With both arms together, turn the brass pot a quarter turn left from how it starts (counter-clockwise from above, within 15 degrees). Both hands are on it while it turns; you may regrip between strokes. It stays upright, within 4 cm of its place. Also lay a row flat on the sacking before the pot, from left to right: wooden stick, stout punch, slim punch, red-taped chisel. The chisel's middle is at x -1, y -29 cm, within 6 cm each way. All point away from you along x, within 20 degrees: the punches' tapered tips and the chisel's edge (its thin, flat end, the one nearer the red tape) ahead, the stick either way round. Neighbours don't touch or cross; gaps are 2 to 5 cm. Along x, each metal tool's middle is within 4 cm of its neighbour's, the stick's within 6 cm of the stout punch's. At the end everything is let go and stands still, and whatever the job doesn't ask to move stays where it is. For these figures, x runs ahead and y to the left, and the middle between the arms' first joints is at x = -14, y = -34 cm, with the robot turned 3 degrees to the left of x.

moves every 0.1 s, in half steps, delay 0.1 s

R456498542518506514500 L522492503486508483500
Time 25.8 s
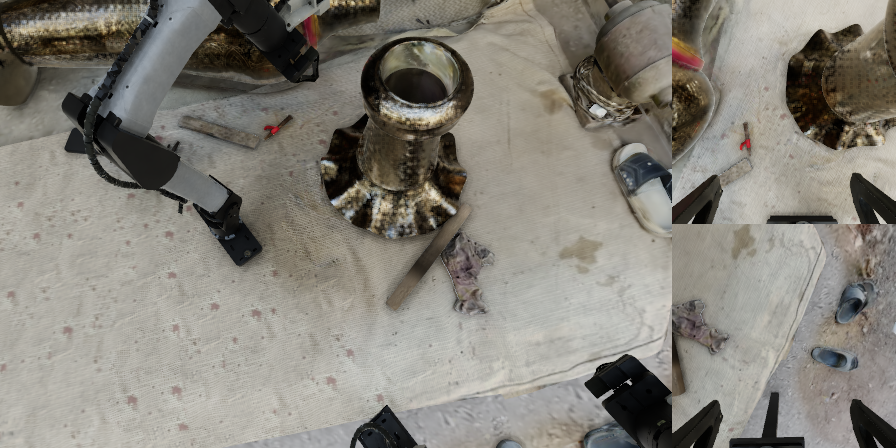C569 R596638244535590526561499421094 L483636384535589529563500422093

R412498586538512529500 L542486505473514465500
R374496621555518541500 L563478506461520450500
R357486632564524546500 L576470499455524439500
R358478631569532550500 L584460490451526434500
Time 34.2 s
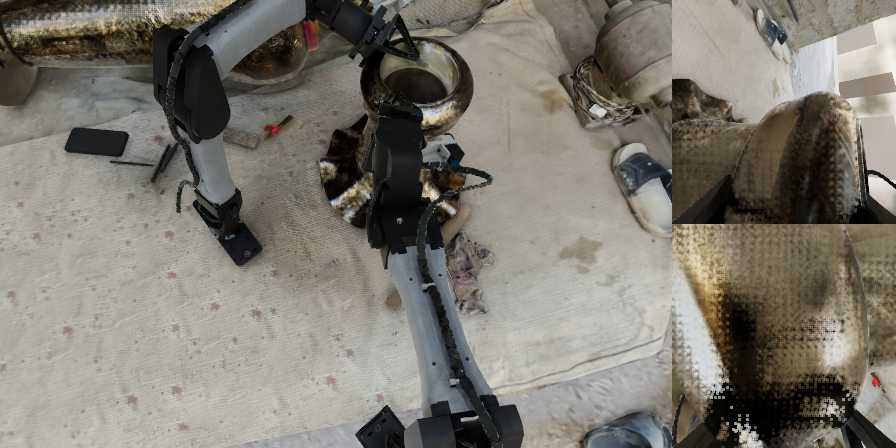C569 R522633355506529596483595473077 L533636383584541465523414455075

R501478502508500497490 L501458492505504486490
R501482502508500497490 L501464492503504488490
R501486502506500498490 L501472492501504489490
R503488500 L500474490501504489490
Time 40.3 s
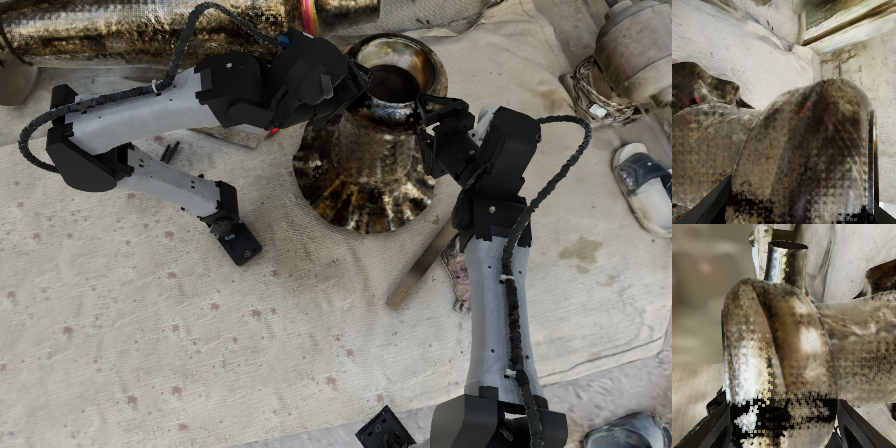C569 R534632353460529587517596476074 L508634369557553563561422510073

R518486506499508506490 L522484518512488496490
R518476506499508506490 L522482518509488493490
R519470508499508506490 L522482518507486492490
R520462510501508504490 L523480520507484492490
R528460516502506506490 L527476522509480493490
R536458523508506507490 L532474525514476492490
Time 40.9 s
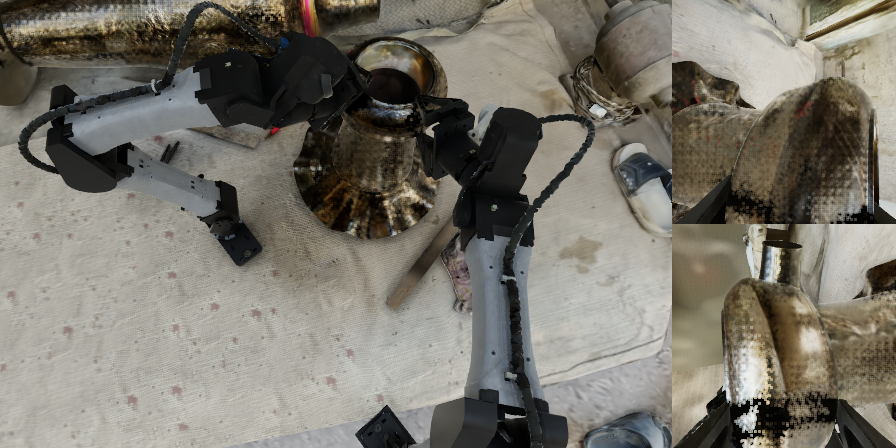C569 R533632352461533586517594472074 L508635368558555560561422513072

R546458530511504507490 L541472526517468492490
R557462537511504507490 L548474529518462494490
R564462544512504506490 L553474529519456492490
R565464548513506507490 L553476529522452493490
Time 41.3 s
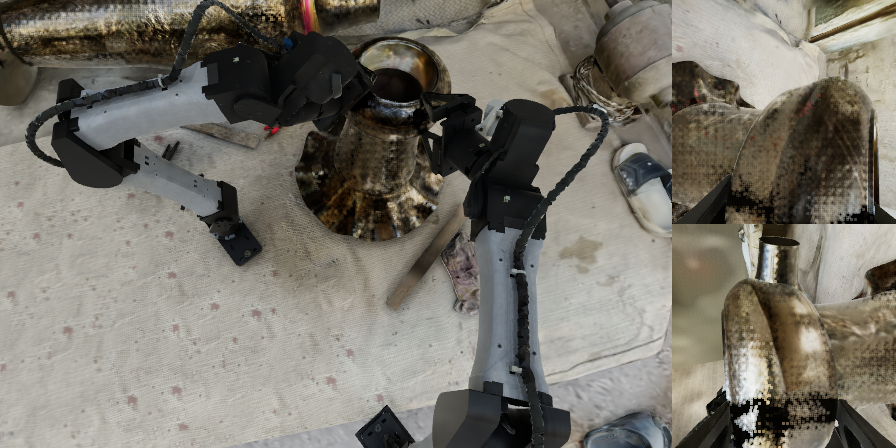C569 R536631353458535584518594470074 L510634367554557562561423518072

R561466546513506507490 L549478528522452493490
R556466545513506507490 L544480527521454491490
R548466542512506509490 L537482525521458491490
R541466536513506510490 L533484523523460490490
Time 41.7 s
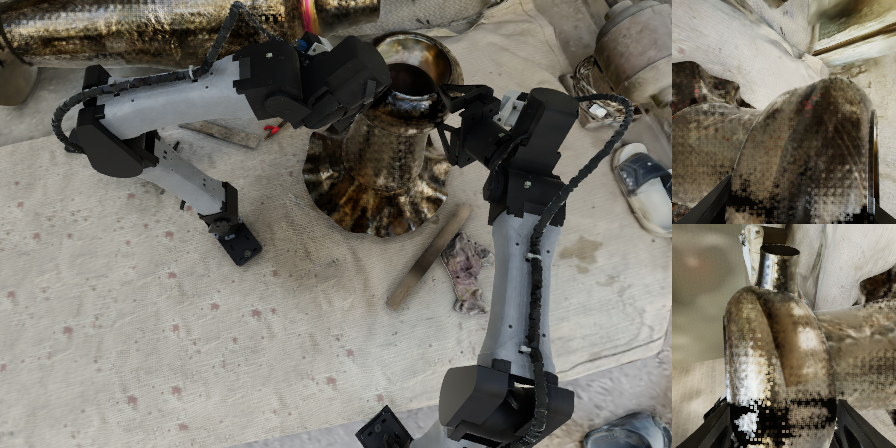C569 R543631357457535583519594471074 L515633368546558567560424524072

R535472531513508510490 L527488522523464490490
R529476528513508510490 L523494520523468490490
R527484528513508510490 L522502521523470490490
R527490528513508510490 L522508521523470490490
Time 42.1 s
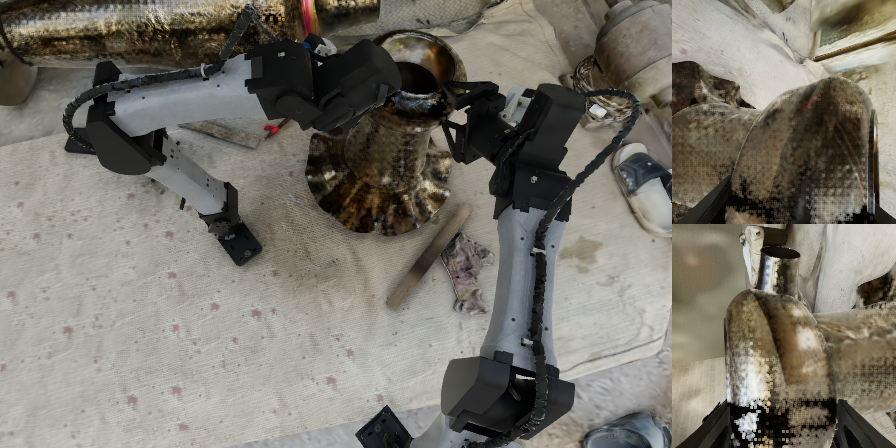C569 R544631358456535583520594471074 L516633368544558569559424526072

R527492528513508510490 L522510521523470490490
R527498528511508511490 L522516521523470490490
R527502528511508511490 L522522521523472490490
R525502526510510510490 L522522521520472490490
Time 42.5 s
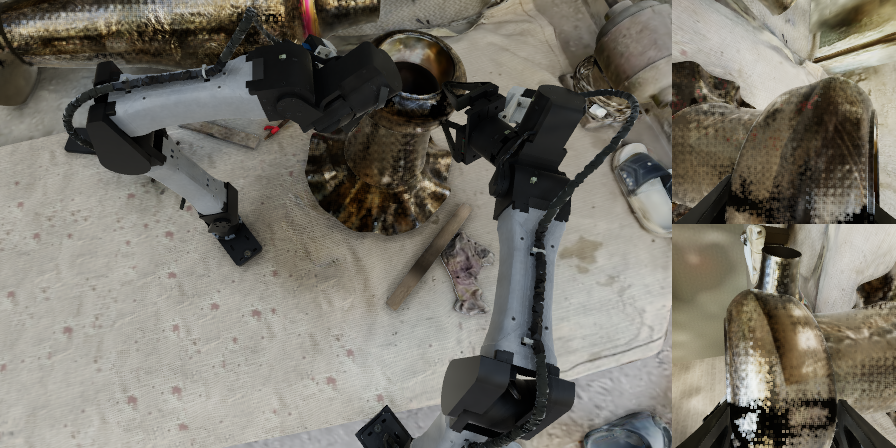C569 R545631358456534583520594472074 L516633368543557570559424525072

R524504524509510511490 L522524521518472491490
R524506524507510512490 L522526521518472491490
R524506524507510512490 L522526521518472491490
R525506526506510511490 L522526521518472491490
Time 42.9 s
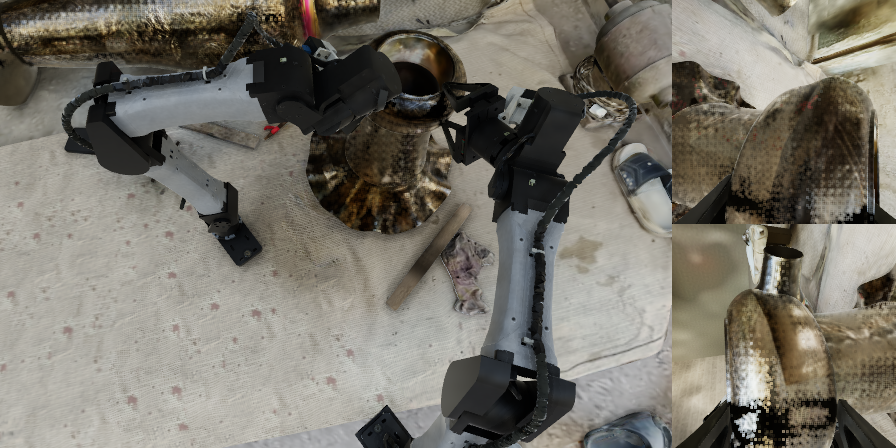C569 R545631358455533583520594474074 L516634368543556571559423525072

R525506526506510511490 L522526521518472491490
R525506526506510511490 L522524521517472492490
R525506526506510511490 L522524521517472492490
R525506526504510512490 L522524521517472492490
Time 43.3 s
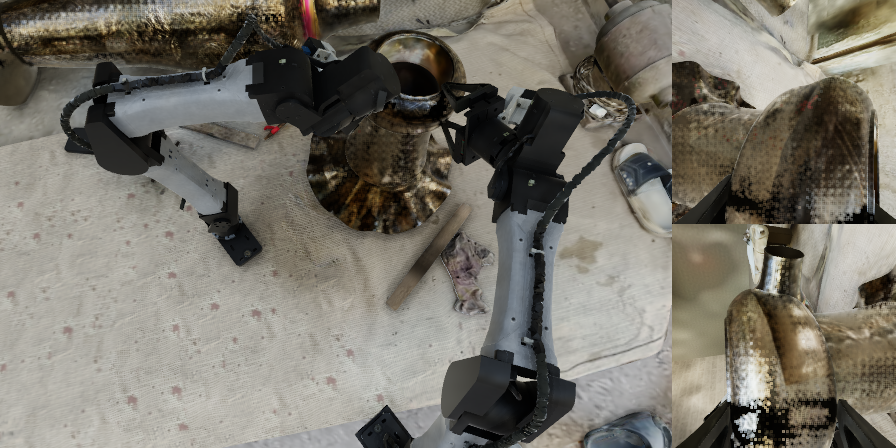C569 R544632358455532583520594474074 L516634368544556571558423525072

R525506526504510512490 L522524521517472492490
R525506526504510512490 L522524521517472492490
R519496521509506505490 L511520527527474502490
R512488519514502502490 L502514532535476513490
R507480515518500496490 L493510536544478524490
R500470510521496491490 L484504541551480533490
R495460506523492484490 L476500544558482541490
R492450503527490479490 L470494546565482548490
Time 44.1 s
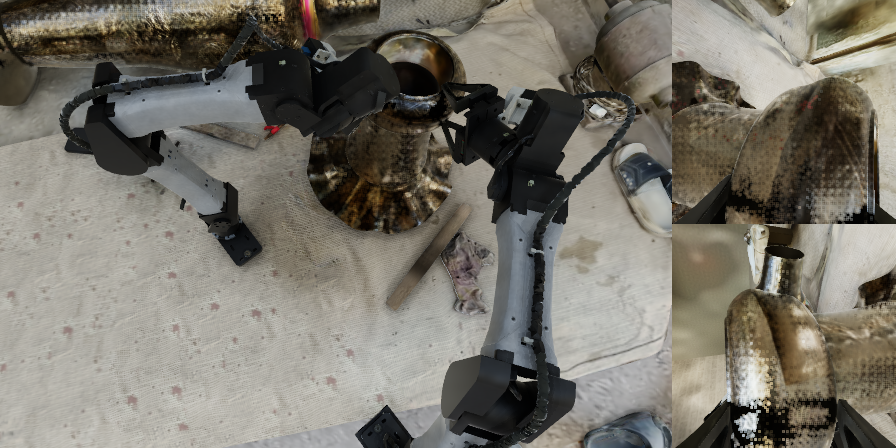C569 R545632358455532584521594475074 L516634368544555571558422524072

R494448502526490478490 L472494545564482546490
R494444502527490476490 L473494544564480544490
R493444501527490476490 L472496542564480544490
R493442501529490475490 L472498542565478541490
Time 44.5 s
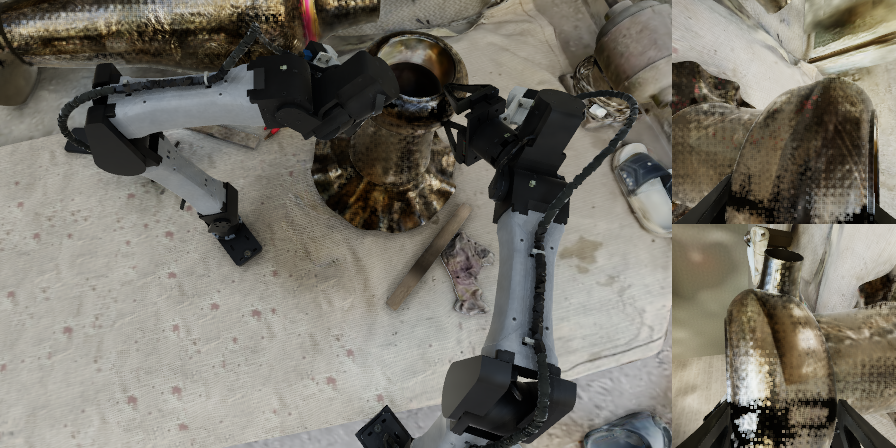C569 R546632358457533584524594475074 L517635369546553571556421523072

R493442501527490476490 L472498542563478542490
R490444500528490478490 L471498541563478542490
R490448500527490479490 L468502540563476545490
R490454500526490482490 L466506541563476545490
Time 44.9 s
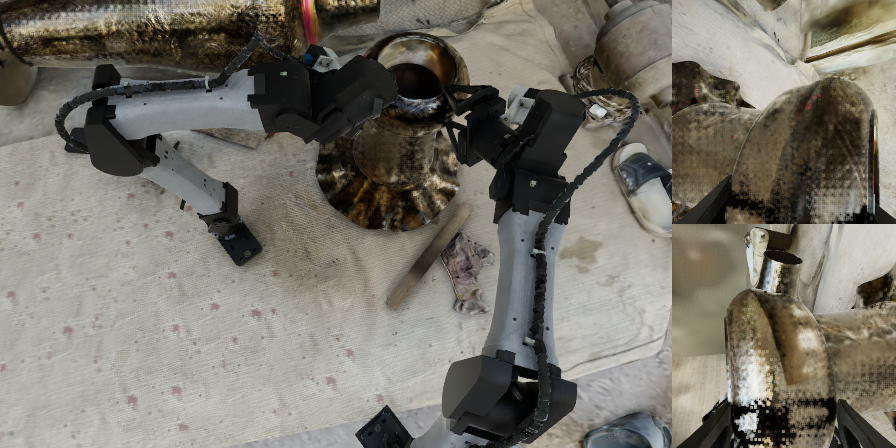C569 R546632358457534584527593476074 L518636369547551572555419522072

R490466500525490483490 L466516541560476547490
R490478500522490486490 L466528541558476549490
R490502500513490490490 L464548541552474553490
R490526500504490495490 L461570541547474557490
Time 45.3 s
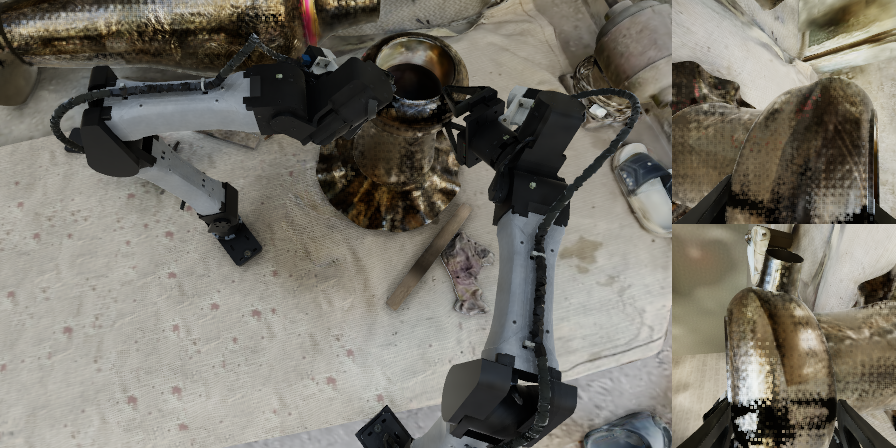C569 R545632357457533584528593477074 L517636368549550571554418521072

R487546500496490498490 L456590542541472562490
R486566498487488503490 L452608540536472566490
R485578497482488504490 L447618539533470568490
R482588496478488507490 L444628539530470571490
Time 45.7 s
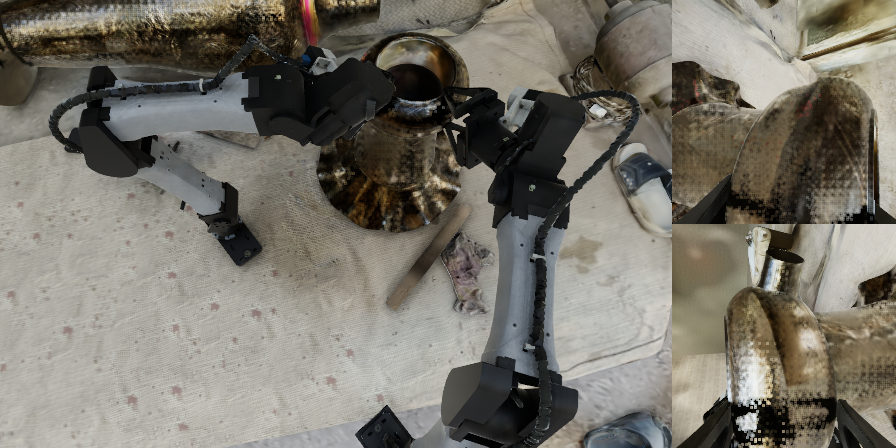C569 R545632357458533584528593477074 L518636368550550571554418520072

R484588495478488507490 L444628539531470572490
R484588495478488507490 L444628539531470572490
R484588495478488507490 L444628539531470572490
R484588495478488507490 L444628539531470572490
R482588496478486507490 L444628539531470572490
R482588496478486507490 L444628539531470572490
R484588495478488507490 L444628539531470572490
R484588495478488507490 L444628539531470572490
R485586497478488507490 L444628539531470572490
R485586497479488506490 L444628539531470572490
R485586497478488507490 L444628539531470572490
R485586497476488506490 L444628539531470572490
R485586497478488507490 L444628539531470572490
R500500500500500500490 L500500500500500500490
hold
L500504503
L502500509508492501490
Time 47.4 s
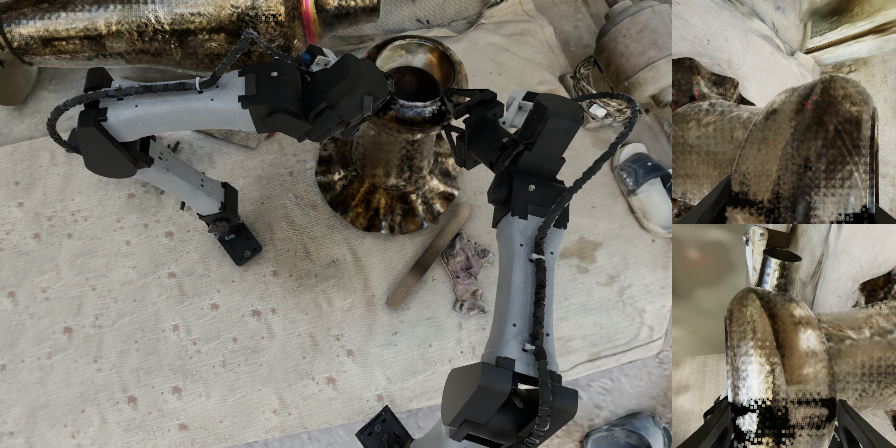C569 R545633356457534584527593476074 L517637367552553567555419521072

R502496503 L507496515513488500490
R502496503 L508496517513486500490
R502496503 L508496517513486500490
R502496503 L508496517514484499490
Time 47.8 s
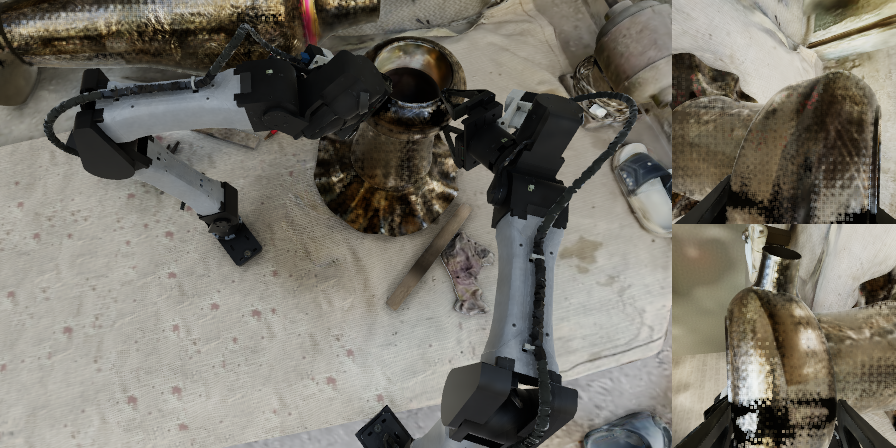C569 R545633356457534583527593476074 L517637367553554565556420522072

R502496503 L508496517514484499490
R497502500502498499520 L496518524518482514522
R490506497497496500520 L483540531521480527522
R485510491496492501518 L471556538525478542519
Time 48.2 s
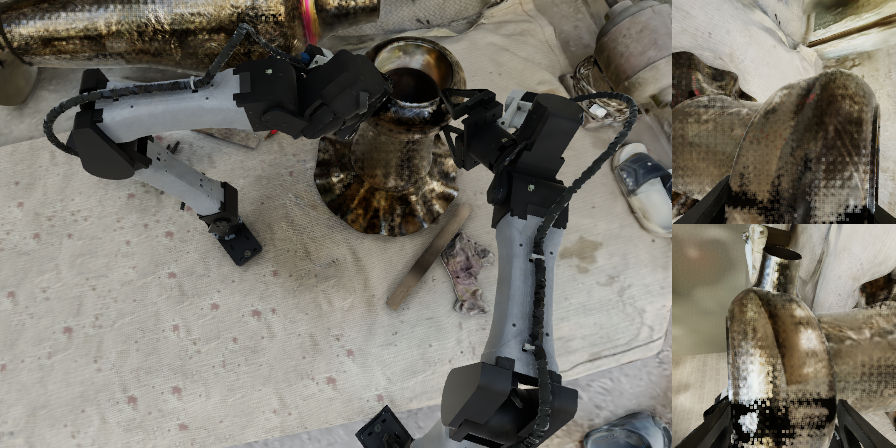C569 R546632357458533585527593477083 L517635366556554563553418522082

R469530476484488505500 L452596555534470567500
R466536466479486506500 L449592552536470569500
R470538455479486506500 L446584545537470567500
R481534436482486506500 L435570530539472566500
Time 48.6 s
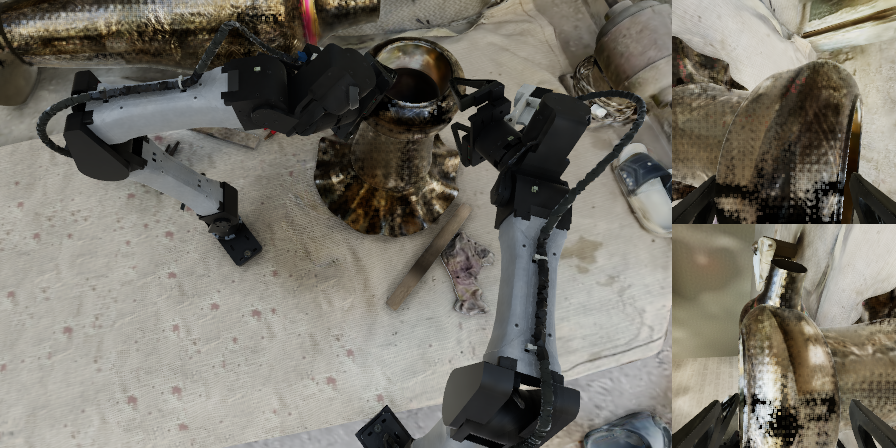C569 R548631357460531586528594479092 L517634364559553561551417523093

R489522420484484505500 L425556521539474566500
R480508429488484504500 L427560529539472566500
R477496434491482505500 L425560538540476568500
R468504439489480506500 L428572541541478572500
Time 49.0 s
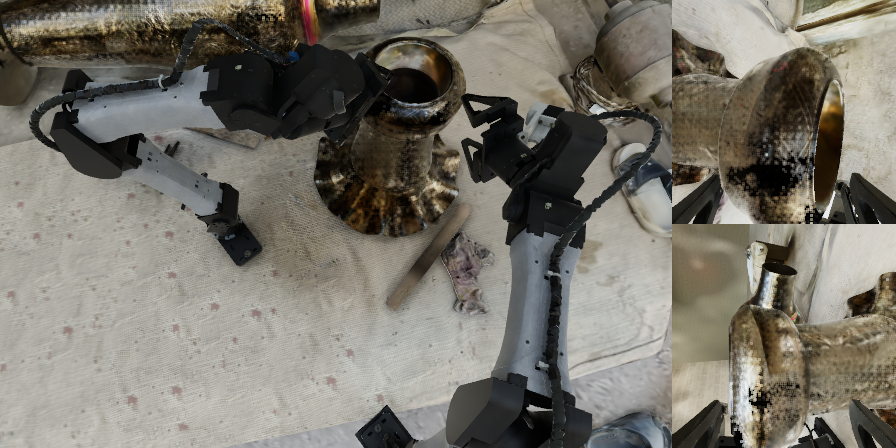C569 R553632351462532587527593477092 L515628359563550559548415521093

R468512439486480505500 L431578538541482575500
R466516443485482507500 L438578538541484575500
R468516446485482507500 L446582542541484575500
R463518450483482508500 L454590541539484576500
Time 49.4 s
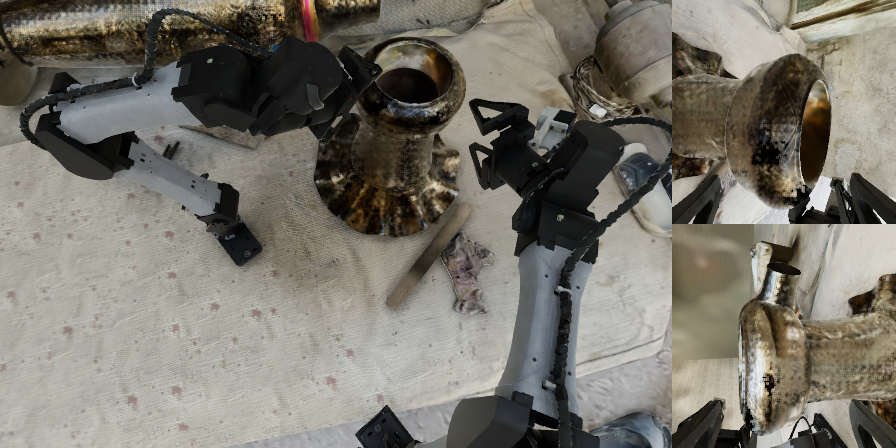C569 R555630346462531587528594479092 L510623357566549557547414519093

R463520453483482508500 L456594542539484576500
R462522454481482508500 L459594542539484576500
R463524453481482508500 L459590542538482575500
R463524453482482509500 L462590545538482575500
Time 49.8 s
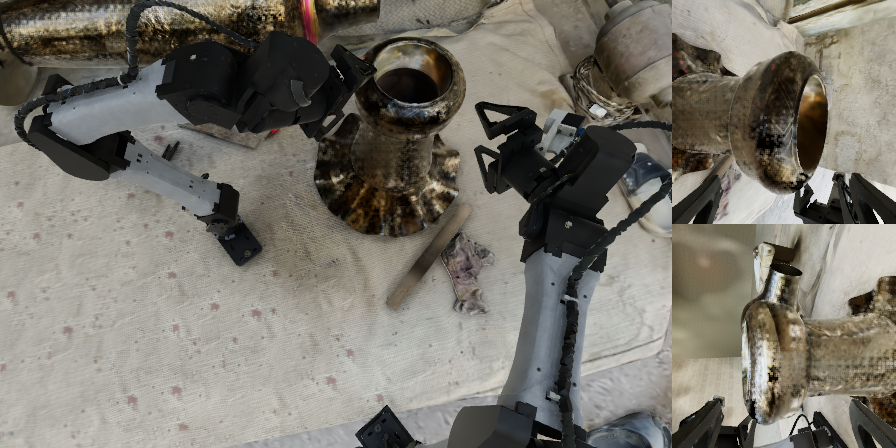C569 R556629344461530587528594480092 L507621355568549554549414515093

R460522455482484509500 L466596547539480573500
R456522460482484509500 L468602550539478573500
R455524464482482509500 L472606552539476573500
R454528467482482509500 L475608552538474575500
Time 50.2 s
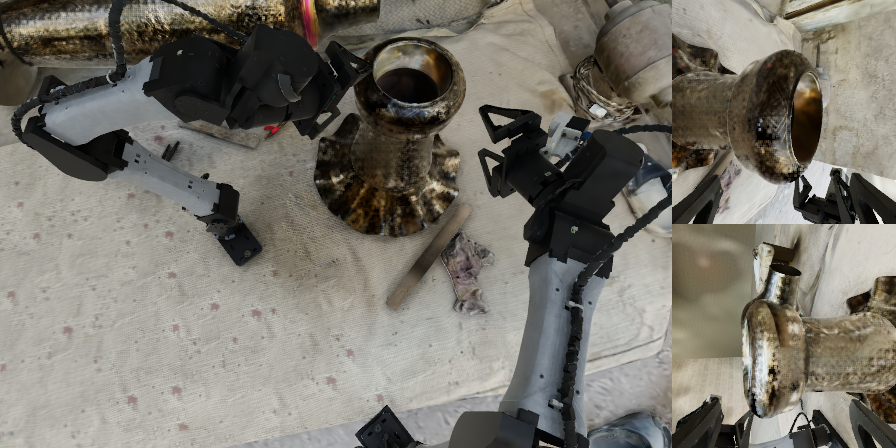C569 R557628342461530587528594480092 L506619355570548553549414514093

R455528469482482509500 L475610552538474575500
R455528469482484509500 L476610554538474575500
R462526471482486509500 L473600554538472569500
R472524477483490508500 L472582552535472559500
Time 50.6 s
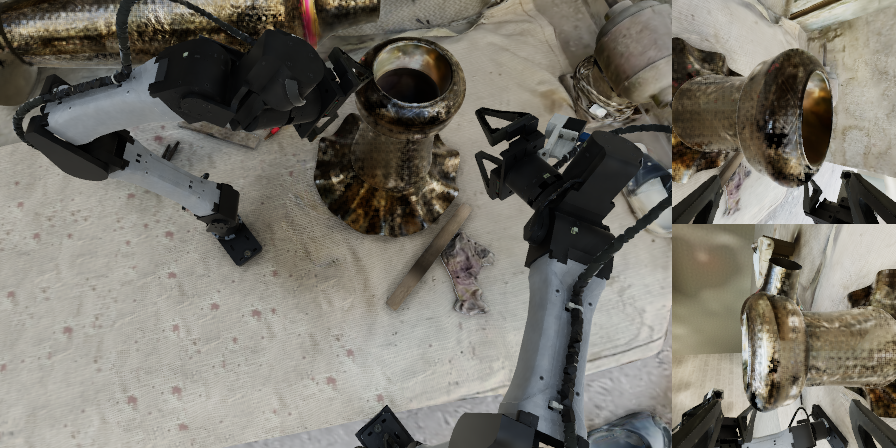C569 R555628341458531585528594480092 L506624355566553553556418511093

R479522483485494507500 L470554549533474545500
R486522488486496505500 L466524547529476531500
R489516493489498506500 L465502543526478518500
R492510496492500503500 L468498537523478513500
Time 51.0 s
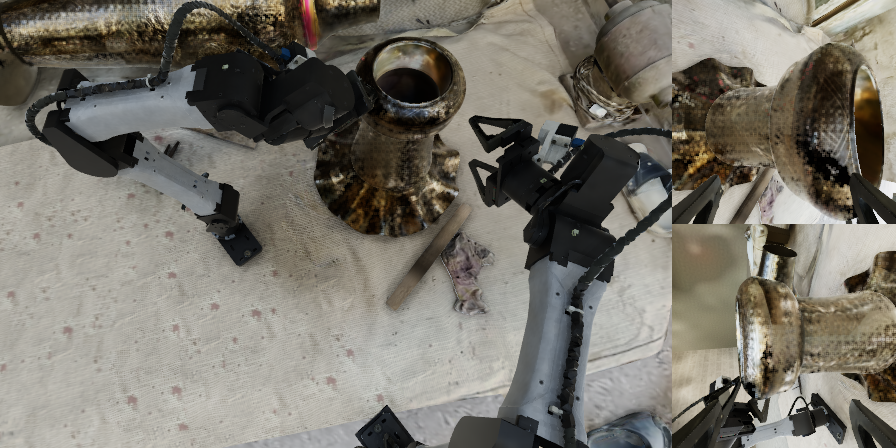C569 R553630338455534582527593476092 L506633357555560558570429508093

R497504500 L475498532519482511500
L481498528516484508500
R502498503 L486496521511488504500
R502496503 L491496515507492502500
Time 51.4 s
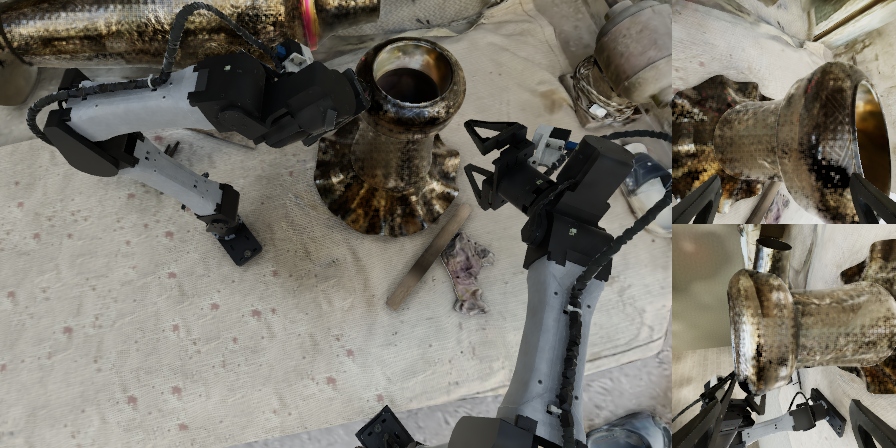C569 R551632338454536581526593474092 L504633359550558565572431506093

R502496503 L495498509504494499500
R504496502 L498498507
R504496502 L498498504
R504496502
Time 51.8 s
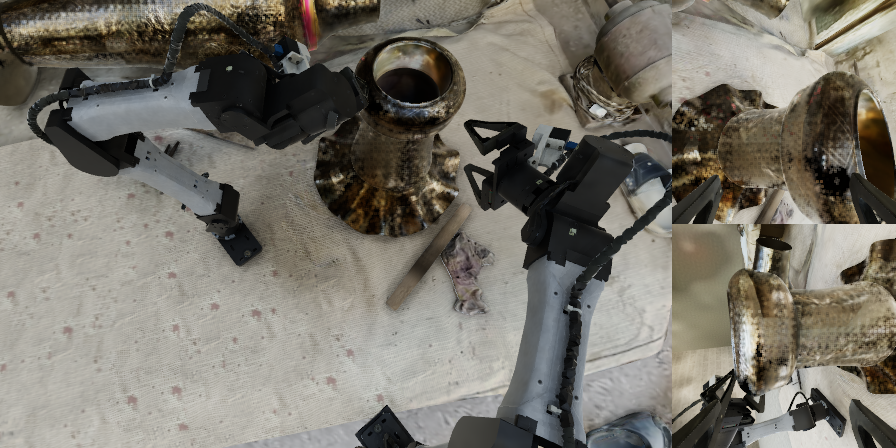C569 R551632338454536581526593474092 L503633360547557567573432506093

R502496503
R502496503
R502496503
R501496502
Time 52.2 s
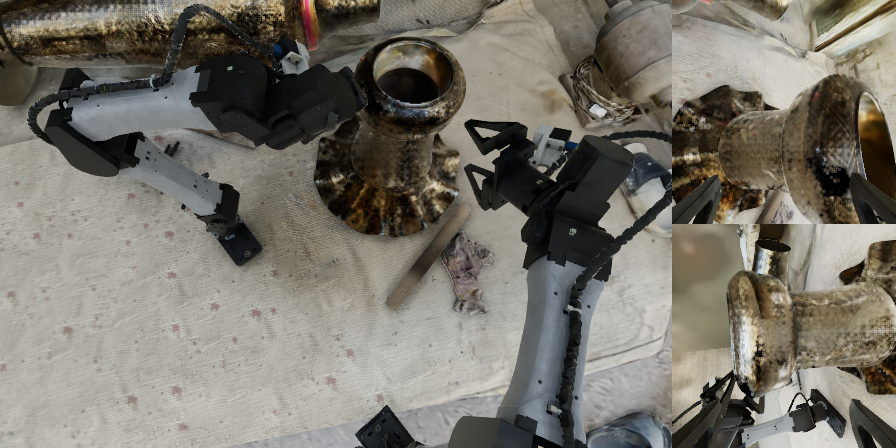C569 R552632338454536581526593473092 L503633361546557568573432507093

R501496502
R523498462499500496500 L481540525489522516460
R544500420497502492500 L459578552482542532460
R559504381486502483500 L440620567476562554460
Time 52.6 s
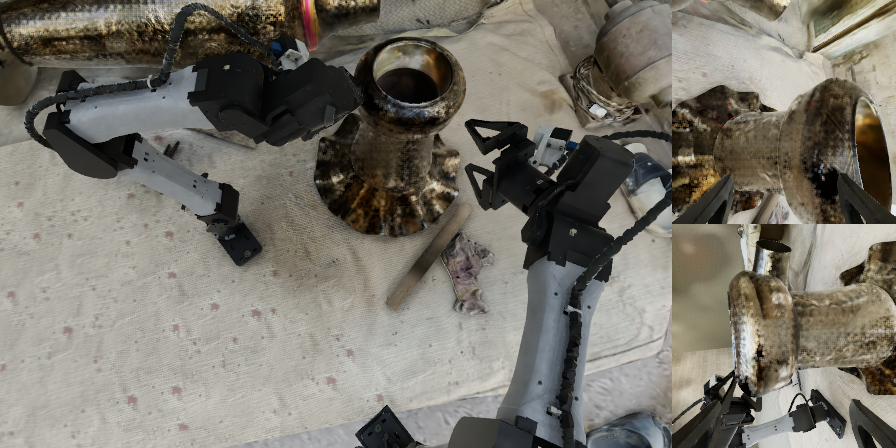C569 R553631336455536582526593474092 L500635365545559567574433509065

R571516356479504476500 L462616549472584552473
R562532348464504467500 L488602537471602548482
R552544345455502462500 L495600539476610547495
R553546340448504457500 L495598552482610549500
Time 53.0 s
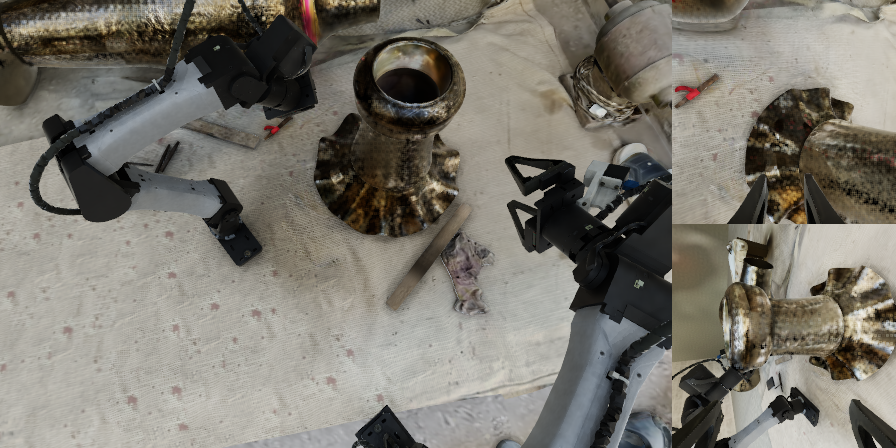C569 R565628317466547582537586466092 L484658380531583545593464502028

R555550333445506452500 L485600562488606550500
R556552327442508451500 L479596577497596551500
R557552326440508453500 L473592592505588552500
R559548325440508453500 L476586592508576549500
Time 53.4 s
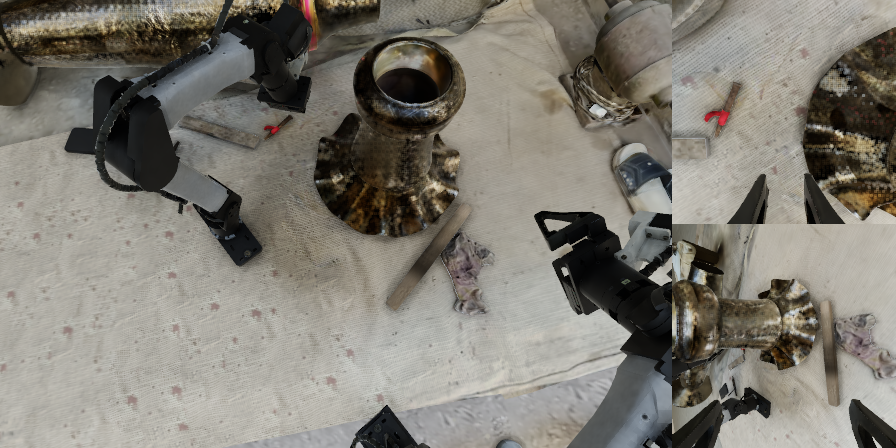C569 R576630294487569571553566446092 L477678390516596521594491467028

R560546326440508453500 L474578596512564544500
R560544329440508453500 L477562581511552537500
R560542329442506454500 L481550570511540530500
R555546343442506461500 L491530553509530521500
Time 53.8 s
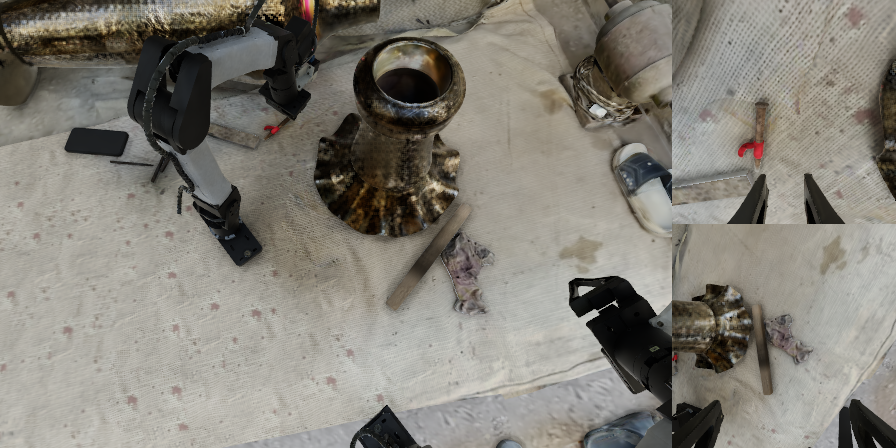C569 R587632270514583554562535430092 L470695400496599514580511441028

R551546357447506468500 L498518540508522514500
R536540393457502478500 L505502532509514505500
R529536419465500484500 L511494527507510499500
R517526454477498493500 L512492521508506497500
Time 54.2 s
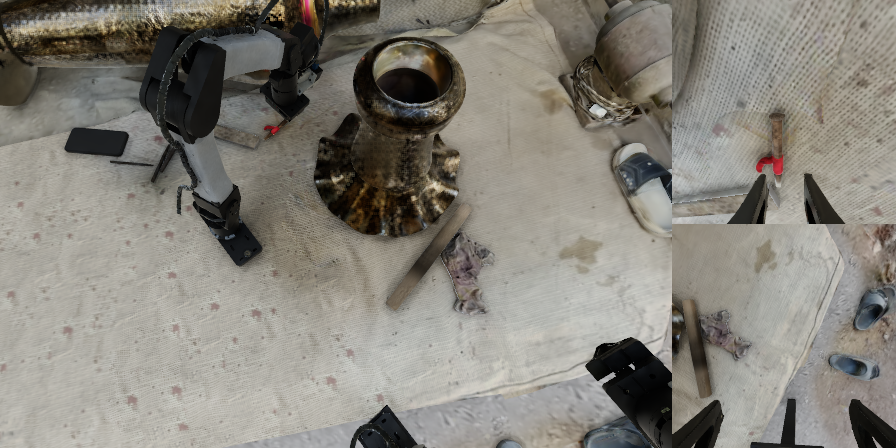C569 R595635250533588534562507422092 L468699403488598516573519434028

R510524474484496499500 L515492519505504496500
R503524485488498504500 L515492519506504495500
R501524489492498506500 L515492516505504496500
R500524490493498508500 L515492516506502495500
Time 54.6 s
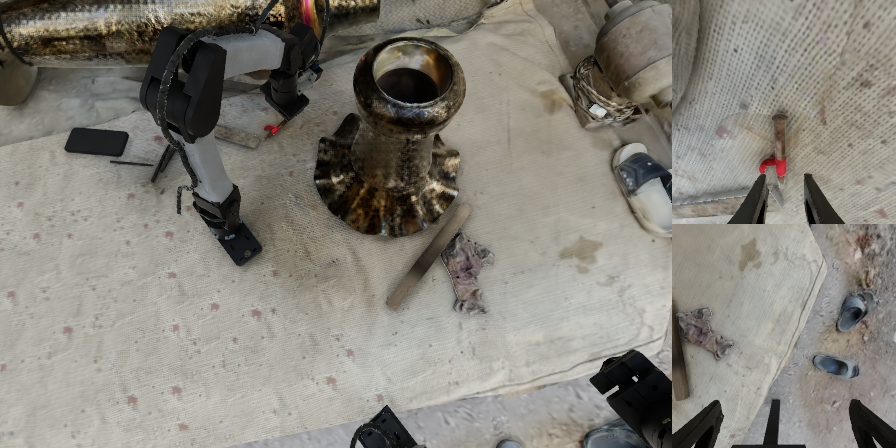C569 R597635246538588530563500422092 L467699403488598516572520433028

R498524491493498508500 L513492513504502495500
R497520492495500506500 L510494510
R496516495495500506500 L508496504
R498510497496500505500 L506498501
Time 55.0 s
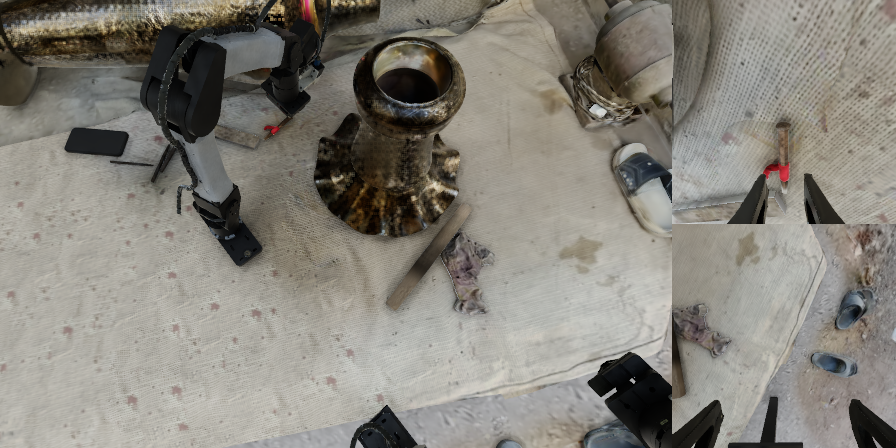C569 R597637245536589528563499422092 L469698406489598519571521433028

R498506497
R499506498
R500504500
hold
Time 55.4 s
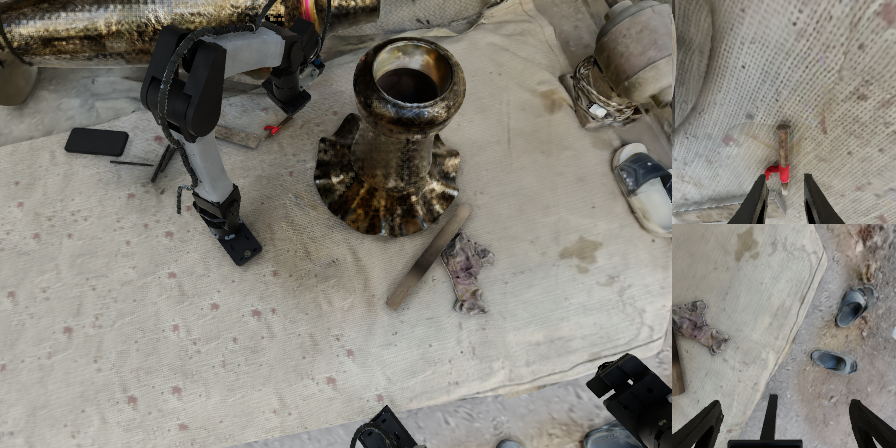C569 R597638245535589527563499423092 L469698406490598519571520433028

hold
hold
hold
hold
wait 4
